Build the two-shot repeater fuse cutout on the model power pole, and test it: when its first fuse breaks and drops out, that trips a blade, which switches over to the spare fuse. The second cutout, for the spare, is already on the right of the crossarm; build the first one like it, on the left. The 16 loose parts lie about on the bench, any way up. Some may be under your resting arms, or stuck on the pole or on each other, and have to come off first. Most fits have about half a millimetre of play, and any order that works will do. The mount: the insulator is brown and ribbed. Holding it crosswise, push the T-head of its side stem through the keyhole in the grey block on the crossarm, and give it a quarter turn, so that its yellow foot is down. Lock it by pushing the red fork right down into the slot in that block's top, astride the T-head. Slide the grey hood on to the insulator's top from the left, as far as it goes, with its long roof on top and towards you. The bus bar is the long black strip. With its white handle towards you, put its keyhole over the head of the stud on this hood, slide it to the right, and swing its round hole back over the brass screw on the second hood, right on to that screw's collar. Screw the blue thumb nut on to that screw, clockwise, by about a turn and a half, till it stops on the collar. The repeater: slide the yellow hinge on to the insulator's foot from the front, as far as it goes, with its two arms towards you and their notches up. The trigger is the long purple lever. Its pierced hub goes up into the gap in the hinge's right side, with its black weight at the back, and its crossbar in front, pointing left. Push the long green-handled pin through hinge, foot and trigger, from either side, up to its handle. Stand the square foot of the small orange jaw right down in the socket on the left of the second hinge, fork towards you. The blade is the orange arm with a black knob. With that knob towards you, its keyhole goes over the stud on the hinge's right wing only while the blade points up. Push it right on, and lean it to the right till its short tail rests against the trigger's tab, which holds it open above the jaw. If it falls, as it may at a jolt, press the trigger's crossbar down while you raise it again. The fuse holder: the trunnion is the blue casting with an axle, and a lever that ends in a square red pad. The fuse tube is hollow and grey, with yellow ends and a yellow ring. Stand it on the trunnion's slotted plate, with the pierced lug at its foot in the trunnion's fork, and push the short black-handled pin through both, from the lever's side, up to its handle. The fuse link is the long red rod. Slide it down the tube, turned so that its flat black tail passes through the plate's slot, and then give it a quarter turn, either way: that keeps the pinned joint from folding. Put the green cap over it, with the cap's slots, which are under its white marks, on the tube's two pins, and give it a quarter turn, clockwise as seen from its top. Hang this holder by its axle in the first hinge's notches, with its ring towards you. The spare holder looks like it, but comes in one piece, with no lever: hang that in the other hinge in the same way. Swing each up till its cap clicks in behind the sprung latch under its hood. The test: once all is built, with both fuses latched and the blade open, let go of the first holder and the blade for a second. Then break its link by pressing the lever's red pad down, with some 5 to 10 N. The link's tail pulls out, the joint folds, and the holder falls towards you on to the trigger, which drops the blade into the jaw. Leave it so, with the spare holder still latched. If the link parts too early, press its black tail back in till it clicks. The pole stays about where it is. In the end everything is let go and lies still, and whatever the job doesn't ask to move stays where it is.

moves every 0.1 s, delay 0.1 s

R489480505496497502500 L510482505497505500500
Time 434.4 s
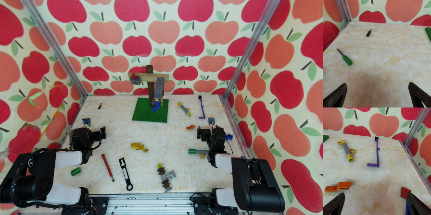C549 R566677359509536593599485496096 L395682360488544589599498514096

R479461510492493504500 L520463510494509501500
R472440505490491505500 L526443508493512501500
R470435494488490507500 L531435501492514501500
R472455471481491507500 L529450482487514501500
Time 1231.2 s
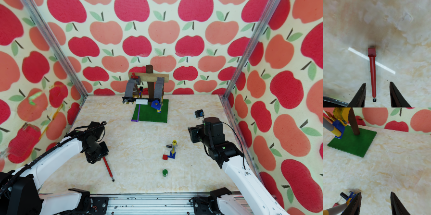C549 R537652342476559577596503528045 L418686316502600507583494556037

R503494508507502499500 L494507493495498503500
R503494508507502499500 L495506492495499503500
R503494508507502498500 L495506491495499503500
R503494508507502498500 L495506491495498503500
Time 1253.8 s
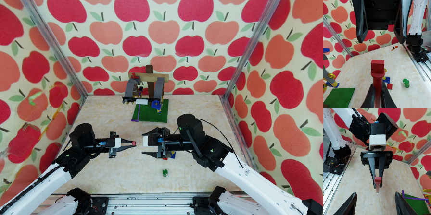C549 R481620304405530508496464593059 L470633310598514512506538408011

hold
hold
hold
hold
hold
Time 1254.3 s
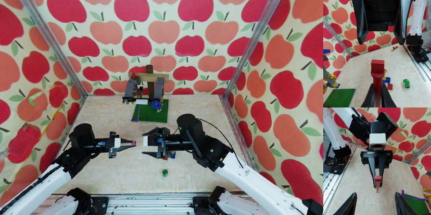C549 R481620304405530508496464593059 L470632310598514512506538408011

hold
hold
hold
R493501501499503500500
R486502502499505500500
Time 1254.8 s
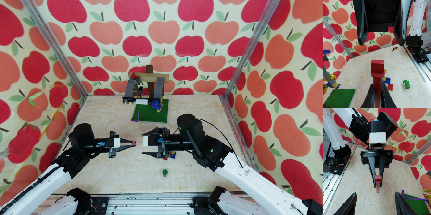C549 R480620304405530508496464593059 L470632310598513512506538408011

R485502503499505500500
R486502507500505501500
R489500509500505502500
R489498507501503502500
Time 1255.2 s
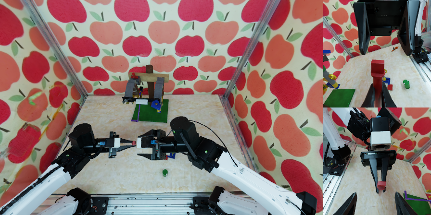C549 R476622303406532510498465594059 L470632310598513512506538408011

R491498506501503502500
R492498505
R492497505501502502500
R491497504
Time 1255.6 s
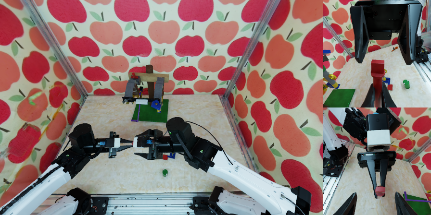C549 R473623304406532511499465594059 L470632310598514512506538408011

R492498504
R495495503
R497493503501501503500
R498493503501501503500
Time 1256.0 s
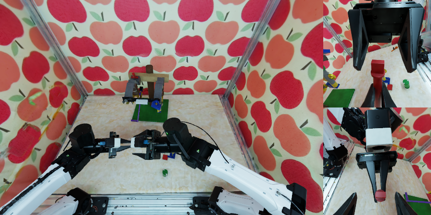C549 R472624304406533512499465594059 L470632310598514512506537407011

R498493503
R499494502
R499495502
R499495502
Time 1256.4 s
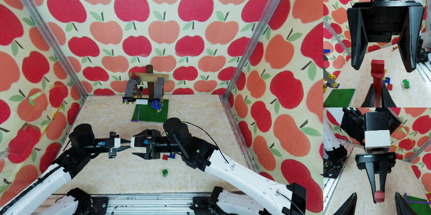C549 R471623305406532512500465594059 L470632310598514512506537407011

R499495502
R499495502
R499495502
R499496502
R500497502
R500498501
hold
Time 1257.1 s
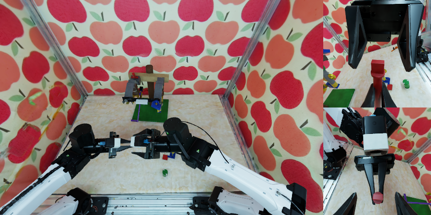C549 R471623305406530512501464593059 L470632310598514512506537407011

hold
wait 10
R500499500500500500460
R500499500500500500460
R500499500500500500460
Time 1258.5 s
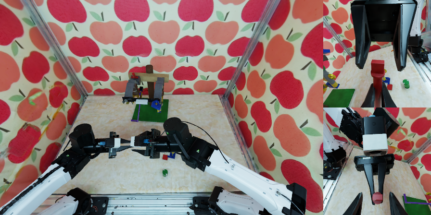C549 R471622305405530512501464593020 L470632310598514512506537407011

R500500500500500500479
R500500499500499500487
R500500499500499500487
R500501499500499500487
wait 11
L500500501500500501527
L500500501500500501527
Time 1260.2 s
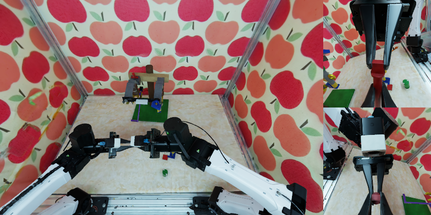C549 R471622305405530513501464593013 L470632310598514512506537407014

L500500501500500501521
hold
R500501502
R500501502 L501498501
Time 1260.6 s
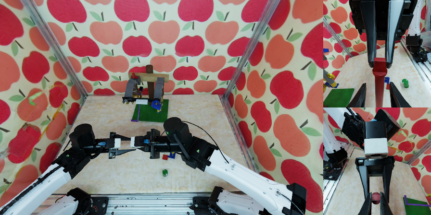C549 R471622304405530511500464593013 L470633310598514512506537407037

R501501503 L501498501
R501501503 L500498501
R500501502 L501497501
R500501502 L501498501
R500501502 L501497501
R501501502 L501497501
R500501502 L501497501
R500501502 L501497501
R501501502 L501497501
R501501503 L501497501
R501501503 L500498501
R500501502 L500498500
R500501502
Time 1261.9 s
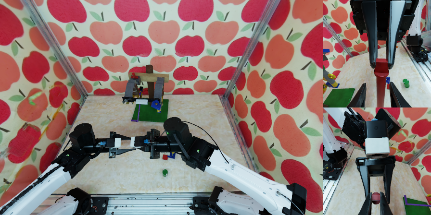C549 R471622304405530511499464593013 L470632310598514512506537407037

R500501502
R500501502 L488498499
R500501502 L477497498
R500501502 L468495496
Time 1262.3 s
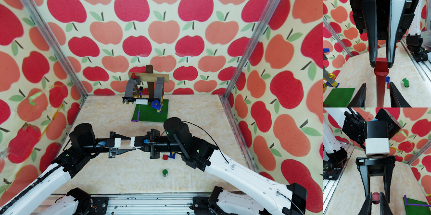C549 R471622304405530511499464593013 L468633311598515513507537407037

R501501503 L468494491500503499500
R509494506498506496490 L488499500497507498500
R518488509496510494490 L507505511494510497500
R526480511494513492490 L521508521493511496500
